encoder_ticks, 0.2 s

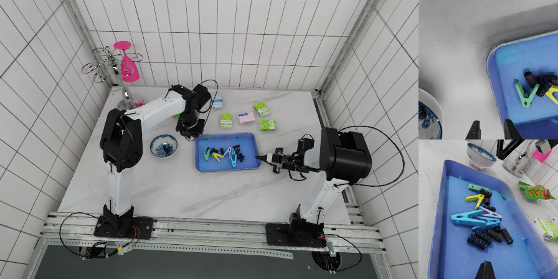R joints -11 107 32 7 -79 -95, 285 -193 52, 26 95 -18, 88 -15 46, 0. L joints -33 117 100 -69 0 -26, 344 80 101, 7 -4 -100, -13 -99 3, 23. Camera -176 -15 833, 57 3 -82, 5 -100 -1
1919,3260,2409,2130,1151,966,0,1672,3374,3186,1267,2043,1752,23

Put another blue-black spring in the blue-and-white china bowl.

1919,3264,2406,2122,1185,963,0,1627,3453,3263,1238,2039,1693,22
